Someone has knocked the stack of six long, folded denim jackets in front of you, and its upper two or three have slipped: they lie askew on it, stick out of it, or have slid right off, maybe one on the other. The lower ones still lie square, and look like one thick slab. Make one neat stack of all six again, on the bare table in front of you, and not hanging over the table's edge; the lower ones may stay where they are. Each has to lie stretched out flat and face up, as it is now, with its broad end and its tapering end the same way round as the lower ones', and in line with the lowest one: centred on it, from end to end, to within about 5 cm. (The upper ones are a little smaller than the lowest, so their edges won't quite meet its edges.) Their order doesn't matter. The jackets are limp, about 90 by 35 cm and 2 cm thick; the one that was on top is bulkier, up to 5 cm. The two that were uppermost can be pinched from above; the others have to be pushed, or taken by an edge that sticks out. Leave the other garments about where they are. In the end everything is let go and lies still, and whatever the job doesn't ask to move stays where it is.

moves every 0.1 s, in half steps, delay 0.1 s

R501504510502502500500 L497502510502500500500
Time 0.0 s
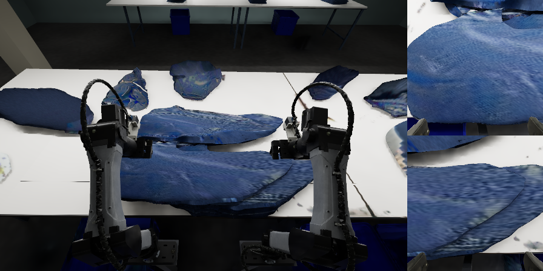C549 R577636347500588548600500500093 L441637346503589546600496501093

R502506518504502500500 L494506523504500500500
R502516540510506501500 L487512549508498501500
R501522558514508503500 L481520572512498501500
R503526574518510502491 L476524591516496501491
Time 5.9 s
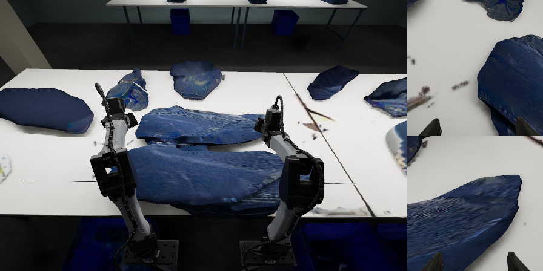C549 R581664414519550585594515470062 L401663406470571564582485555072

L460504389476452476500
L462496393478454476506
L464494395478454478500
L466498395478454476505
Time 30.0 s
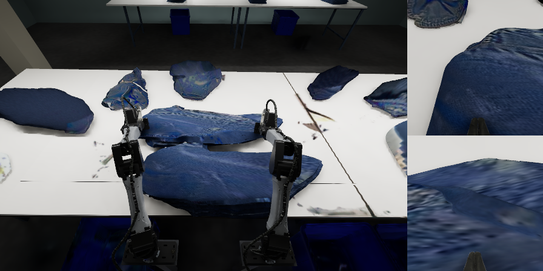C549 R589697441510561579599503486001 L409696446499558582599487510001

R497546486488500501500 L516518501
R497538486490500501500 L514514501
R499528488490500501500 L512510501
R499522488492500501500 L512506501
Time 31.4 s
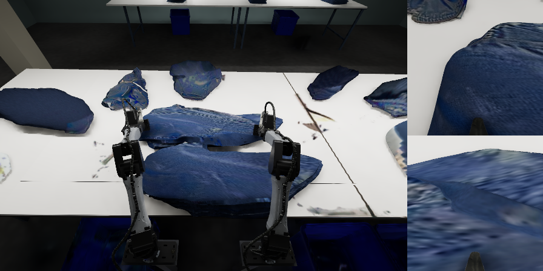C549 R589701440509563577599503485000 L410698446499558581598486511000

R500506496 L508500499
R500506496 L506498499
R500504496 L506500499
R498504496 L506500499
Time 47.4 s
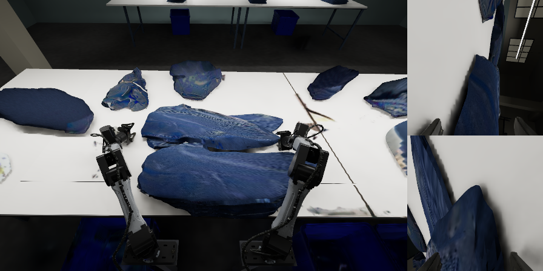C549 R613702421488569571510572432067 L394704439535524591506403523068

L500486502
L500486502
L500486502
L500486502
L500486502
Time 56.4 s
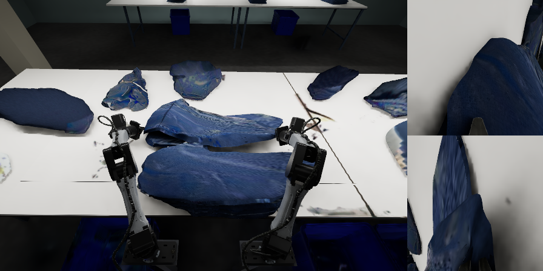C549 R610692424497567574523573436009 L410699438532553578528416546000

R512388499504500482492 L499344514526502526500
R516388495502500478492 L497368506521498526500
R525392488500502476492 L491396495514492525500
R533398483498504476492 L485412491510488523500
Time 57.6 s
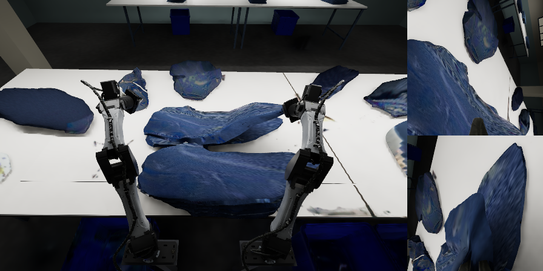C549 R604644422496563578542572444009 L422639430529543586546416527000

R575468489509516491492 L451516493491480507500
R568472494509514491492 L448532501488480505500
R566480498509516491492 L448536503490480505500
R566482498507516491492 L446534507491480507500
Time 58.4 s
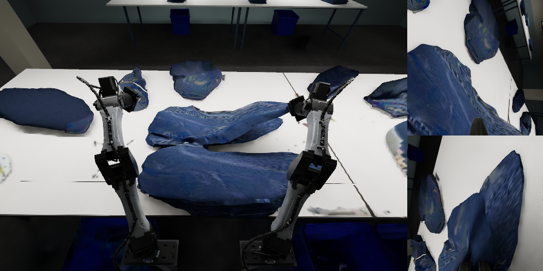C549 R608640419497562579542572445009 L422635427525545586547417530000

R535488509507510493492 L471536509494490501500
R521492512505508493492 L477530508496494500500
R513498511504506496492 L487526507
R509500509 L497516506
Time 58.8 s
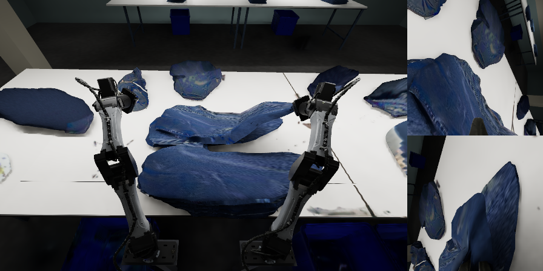C549 R613638419501560580542573445009 L418638427520547586547418534000

R505506508 L502506504
R503508506 L504496502
R503510506 L504494500
R500510504 L504494500
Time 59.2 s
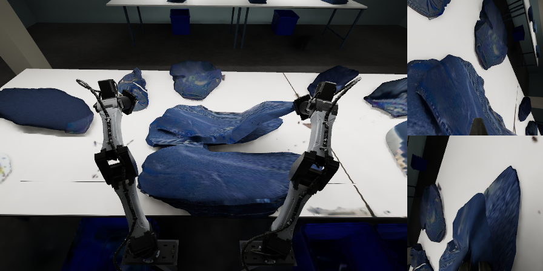C549 R614637419503559581542573446009 L417640428519548586547419535000

R498510504 L504494500
R496508502 L504496498
R496504500 L504496498
R496500500 L504496498
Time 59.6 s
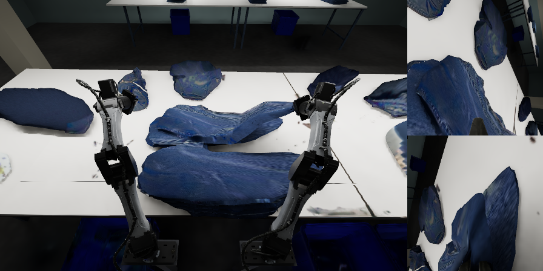C549 R614639420504559581542572445009 L417640428519548586547419535000

L504496498
R496500498 L504494498
R496502498 L504496498
R496502498 L502496498
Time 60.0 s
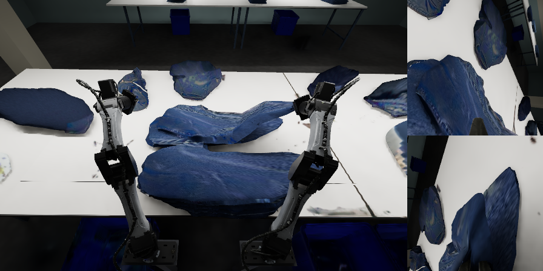C549 R614638420504559581542573445009 L418640428520548586547419534000

R496502498 L502496498
R496502498 L502494498
R496502498 L502494498
R496502498 L502494500
R496502498 L506502503500502504514
R496502498 L513510507501504508506
R496502498 L528530517502512518507
R496502498 L537548527505516530500
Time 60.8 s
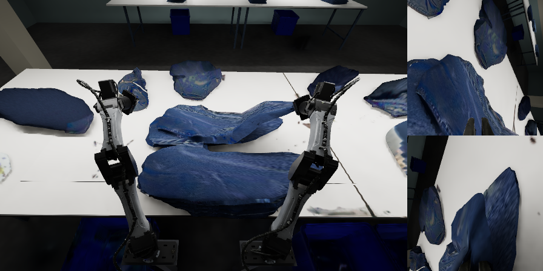C549 R614638420504559581541572445009 L418642428520548585547419534007

R496502498 L550558536506522538511
R496502498 L552560541508524543508
R498502498 L536540537512518539505
R498502498 L530554539510516541509
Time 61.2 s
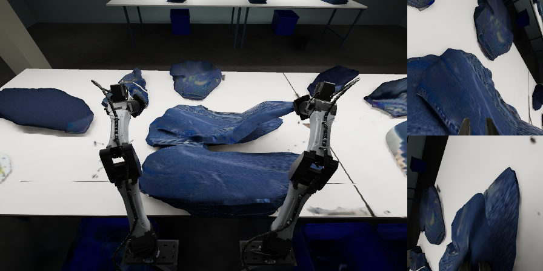C549 R614638420504559581541572445009 L427649432524550583561425527016

R498502498 L530574541506518542509
R498502498 L524570538506514538505
R498502498 L532580541504518538509
R498502498 L536586541504518540508
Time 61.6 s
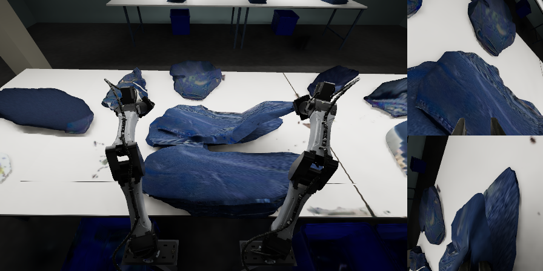C549 R614638420504559581541572445009 L433655436524550583574435517027

L528574540504516538500
L532578539504516540509
L534580541506518542509
L528568538506516538505
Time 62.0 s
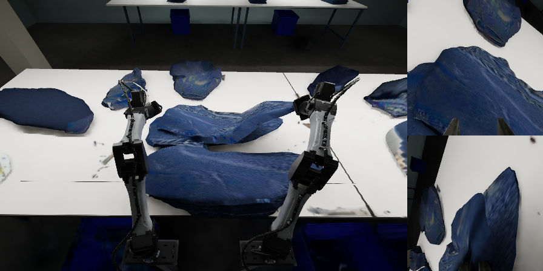C549 R614639420504559581541572445009 L439665441525553581585447508039

L534572539506518538509
L536572541506518540509
L528556540508516537505
L532558541510516537506
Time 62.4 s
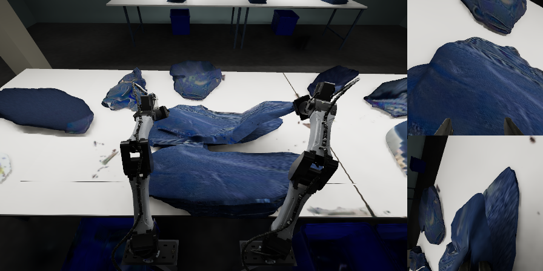C549 R614639420504559581541572445009 L446675445525556579592461499050

L532560543510516537506
L522548538509512531500
L520558540506510526500
L516560539504506522500
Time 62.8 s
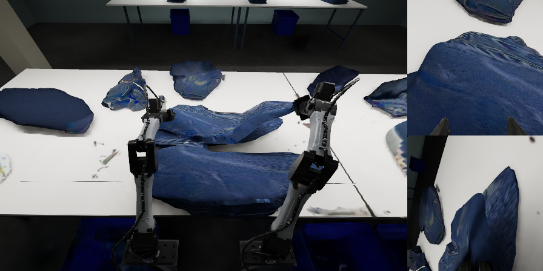C549 R614639420504559580541572445009 L451683450524557579596473490055

L509548533503504516500
L509552527501502512500
L508552523501500508500
L504544522501498508500
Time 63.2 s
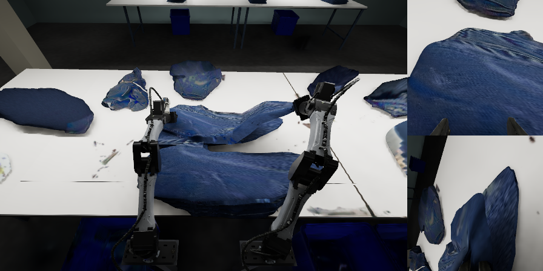C549 R614639420504559580541572445009 L453689454524557579597478487055

L503546516501498506500
L503542514501498506500
L501536512503500506500
L501534510501498506500
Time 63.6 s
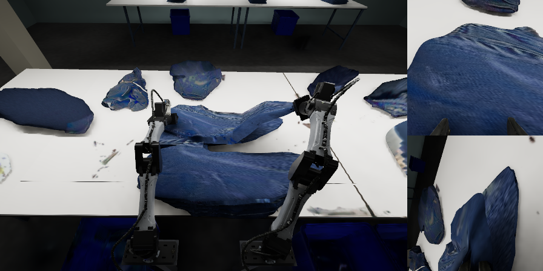C549 R614639420504559580541572445009 L454693456523557579597479487055

L501536510
L501542508
L503544508
L503538508
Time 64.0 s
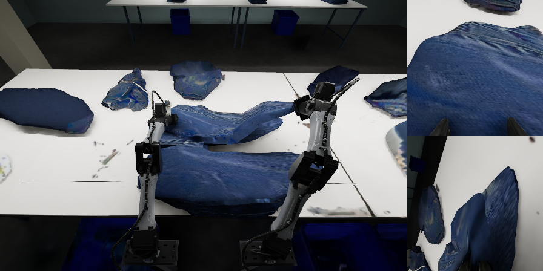C549 R614639420504559580542572445009 L454695456523557579597479487055

L503536506
L503538506
L502538504
L502540504
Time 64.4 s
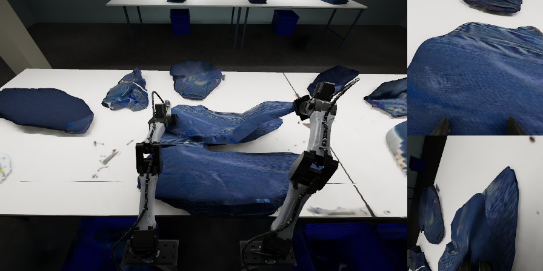C549 R614639420504559580542572445009 L454696457523556580597480487055

L502540502
L502540502
L502540502
L502540502
L502538502
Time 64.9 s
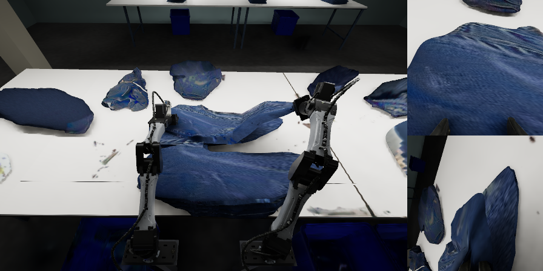C549 R614639420504559580542572445009 L454696457523555580597480486055

L500534498
L498532496494498503500
L497528494494498503500
L497528494492498501500
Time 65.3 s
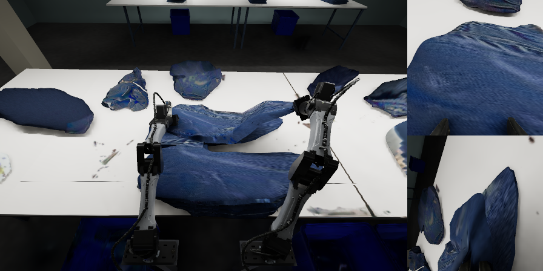C549 R614639420504559580541572444009 L454697458522554581597482486055

L497526492492498501500
L497526492492498499500
L497524492492498499500
L497522492492500499500
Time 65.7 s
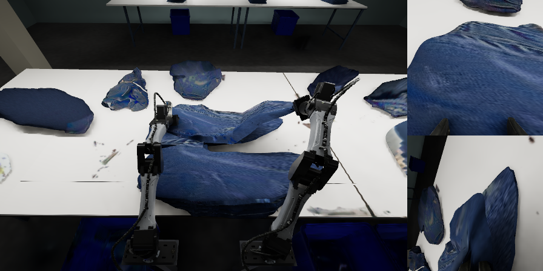C549 R614639420504559580541572444009 L455697458522554581597482486055

L497522492492500499500
L497522492492500499500
L497520490492500499500
L497520490492500499500
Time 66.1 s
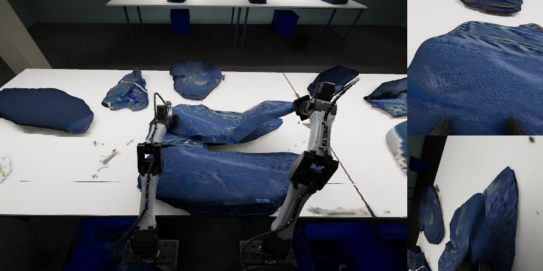C549 R614639420504559580541572445009 L454698458522554581597482486055

L497520490492500499500
L497520490492500499500
L499520490492500499500
L499520492492500499500
L501518492494500499500
L501516494
L501518494
L499516494
L501516494
L501516494
L501516494
L499516494
L501516494
L501516494
L501518494494500501491
L499518494494500501491
L499520492494500501482
L499522492494500499487
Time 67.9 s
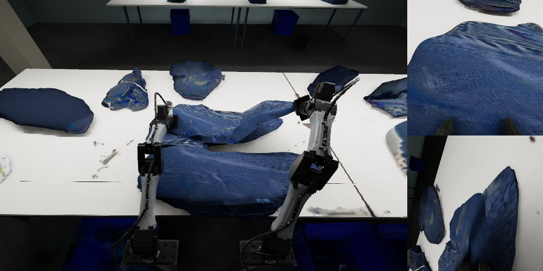C549 R614639420504559580541572445009 L455697458522554581597483485046

L497522492494498499480
L495522492494498497487
L499522492494500497482
L505522491493502495488
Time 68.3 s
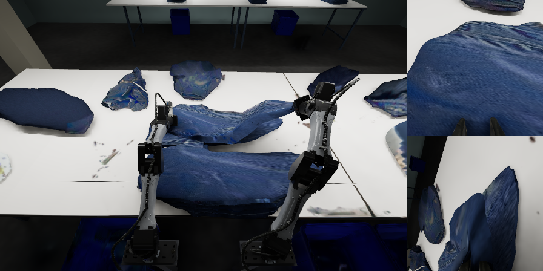C549 R614639420504559580541572445009 L454698459519554582598485487022

L507522491493502495481
L509522491493504495485
L511520491494506497487
L511520491496508498487
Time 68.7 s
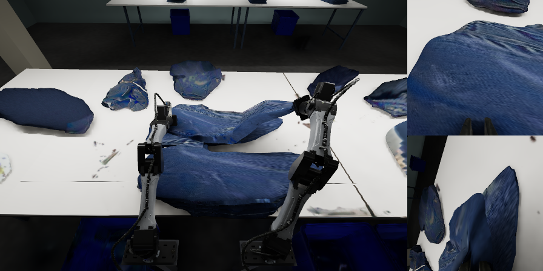C549 R614639420503559580541572445009 L453698459518554582598483490014

L511520491496508500488
L511520491496510500490
L511520489494510501490
L511522489494510501490
L511520489494510501490
L513520491496510500490
L513518491496510500490
L513520491496510500490
L511520489494510501490
L511520489494510501490
L511520489494510501490
L513520491496510500490
L513520491496510500490
L513520491496510500490
L511520489494510501490
L511516489494510501490
L509512491496508502490
R504502500 L507500491498508504490
R506502499 L505490493501506506490
R510500499 L503476492501506510490
R514502501 L501460492503506514490
R518500500502498500492 L497444488504504518490
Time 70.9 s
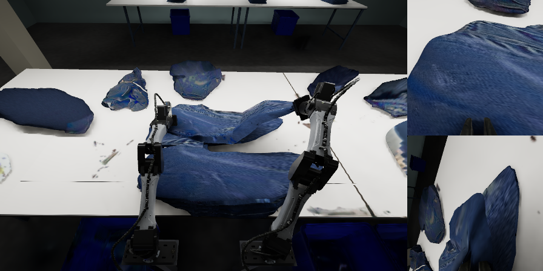C549 R614639420503559581542572445009 L453698459517554582598483491013

R522500502 L497428484504504520490
R526504502 L498410480502506522490
R526504504 L500398478504508520500
R524506502 L499390484508504517500
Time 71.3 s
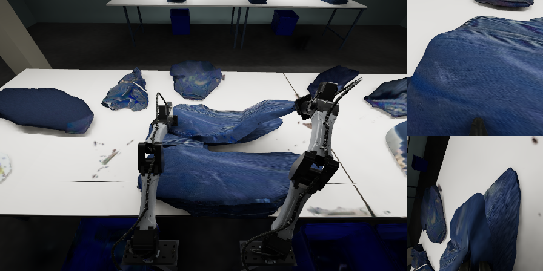C549 R616638420503558581542573446009 L453698457513558580599490491000

R522506500 L501382488511504513500
R522506496500502498492 L502372496515502511500
R522506496 L502366502519502508500
R522506496 L505358506523504506500
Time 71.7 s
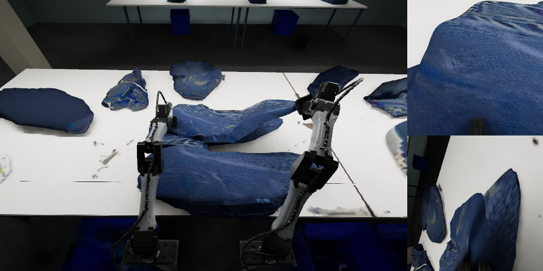C549 R617638421502558581542573447009 L451699453509564576600496492000

R520506496 L505358510524504504500
R520506496 L507358511526504504500
R518506498 L507358515528504501500
R518506498 L507358515530506501500
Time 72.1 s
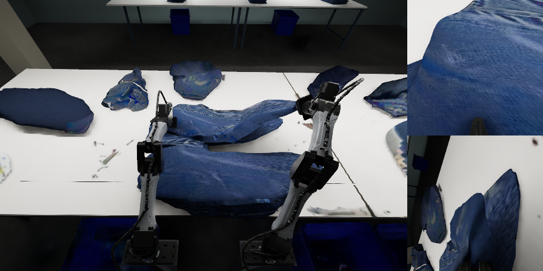C549 R617638421502558581542573447009 L451699452507566575600497493000

R518504498 L508356517530506501500
R514504499 L508356517530506501500
R510504501 L508358519530504501500
R506502501 L508360519532504499500
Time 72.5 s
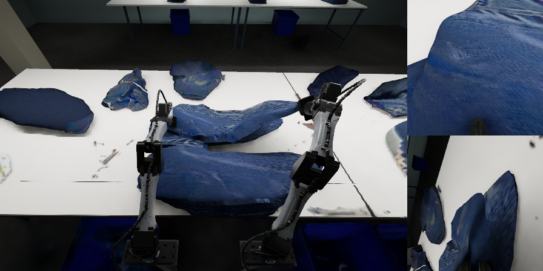C549 R619639420503558581542573446009 L451696452507566575600498492000

L510374519528504499500
R500496502 L510394517526504500500
R500496502 L508412517522502500500
R500496502 L507420515520502500500
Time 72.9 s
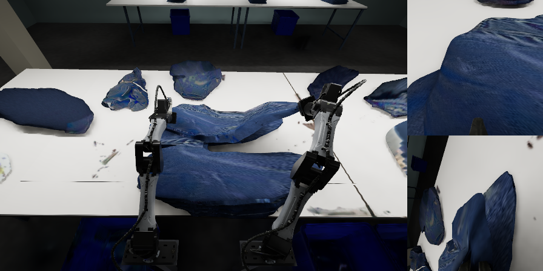C549 R620639420503558581542573446009 L451689452507562578600499491000

R500496502 L507420515520502498500
R500496502 L505420516520502498500
R500496502 L505420514520502498500
L505422514520502498500
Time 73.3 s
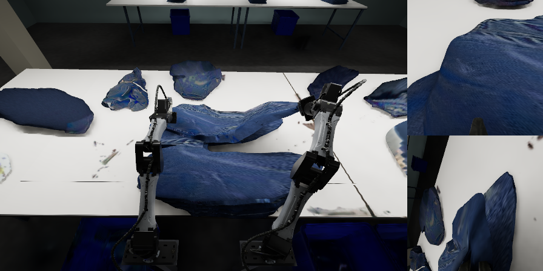C549 R620639420503558581542573446009 L452688452507562578600499491000

L505428512518502498500
L505440512516502499500
L505462510512502499500
L505488506506502499500
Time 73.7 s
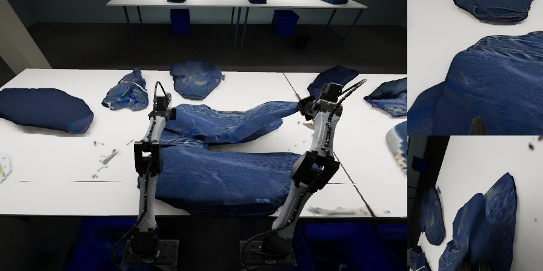C549 R620639421503558582542573446009 L452679454507556582600500491000

L502508502
L502516498
L500518498
L500518498
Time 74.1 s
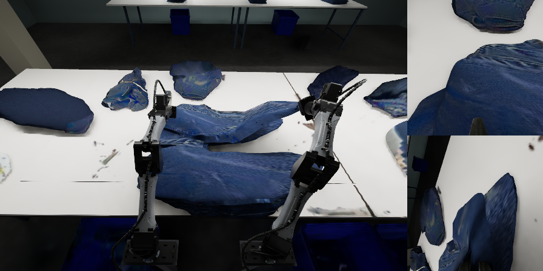C549 R620639421503558582542573447009 L452677455508554584600500490000

L500518498
L500518498
L500518498
L498516498
L500514498
L500510500
L500510500
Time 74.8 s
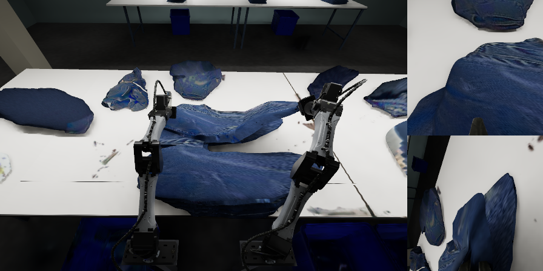C549 R620639421504558582542573446009 L452677454508554584600500490000

L500508500
L500508500
L500516504500498500500
L501526508500496500500
L502550520504492500500
L501572530506486497500
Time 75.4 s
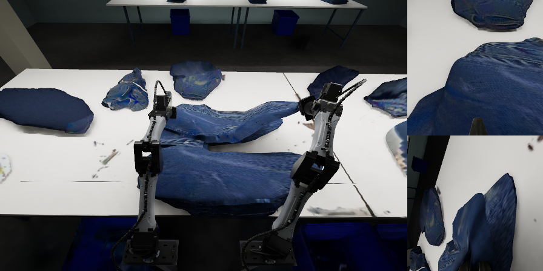C549 R620639420504558581542573446009 L453677455509554584599500490000

L501598536504484498500
L497608536504480498500
L493590529504482498500
L490554527510484497500
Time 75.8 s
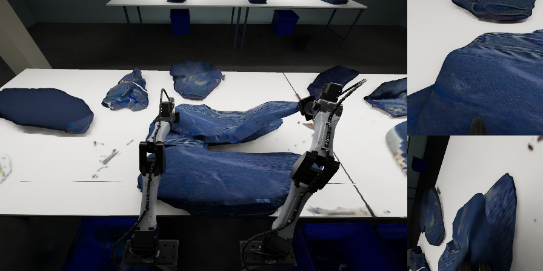C549 R620639420504558581542573446009 L455693458505554584600500494000

L488520521512488499500
R498500502502500500492 L487516515510490499500
R501498506504498500492 L492524499504490498500
R503498510506496499492 L495532486500488498500
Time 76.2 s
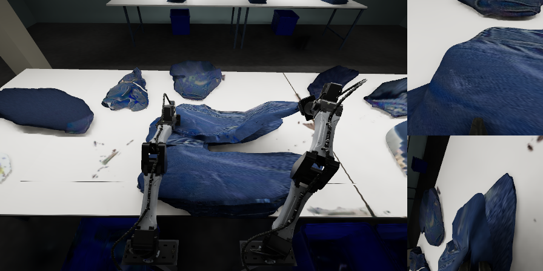C549 R620639420504558581542573446009 L455697460503551586600500497000

R503496516510494497492 L499530470494486499500
R506496520512492495492 L500518460490484499500
R508496525514492495492 L501518450484484498500
R511500527516490495492 L505518445482486498500
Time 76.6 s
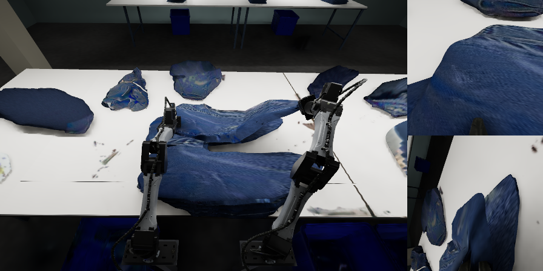C549 R620638421503556583543574449009 L455698458499549587600500501000

R515502529515492493492 L507518445482486498500
R519502528515492493492 L507516445484486498500
R521500528515492493492 L507516445484486498500
R521498526515492491492 L505514449484486498500
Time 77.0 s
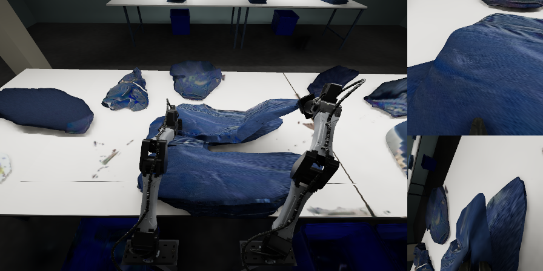C549 R620638424500552586546576454009 L456699451496553585600500505000

R520496524515494491492 L502514458486488497500
R518488520515494491492 L500512462486490499500
R516484519515496491492 L499512464488490499500
R518486518515496491492 L499512464488490499500
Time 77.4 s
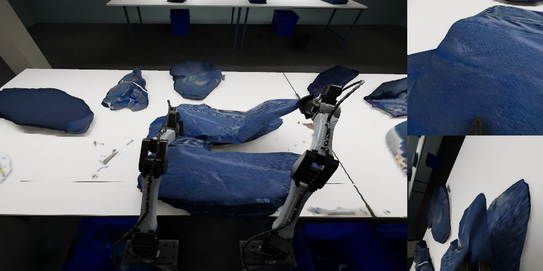C549 R621639426498549587548577458009 L458699447493555583600500509000

R520488518513498491492 L499510464488490499500
R520490518513498491492 L499510466488492499500
R522490518513498491492 L499510468488492499500
R519486514513498491492 L497510472488492499500
